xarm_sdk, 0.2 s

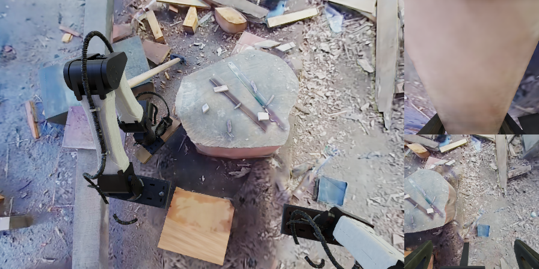R 275 -317 584, 49 0 -87, -1 -100 0, 94. L 163 320 53, -12 8 -99, -52 -85 -1, 56. Camera 56 3 991, 19 13 -97, 19 -98 -10
right.set_servo_cartesian([274.9, -317.1, 583.8, -179.7, -29.6, -0.7])
right.set_gripper_position(850)
left.set_servo_cartesian([163.3, 319.8, 52.7, -179.5, 8.5, -31.4])
left.set_gripper_position(508)

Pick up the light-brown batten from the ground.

left.set_servo_cartesian([158.6, 310.4, 80.6, -173.7, 11.2, -15.0])
left.set_gripper_position(134)
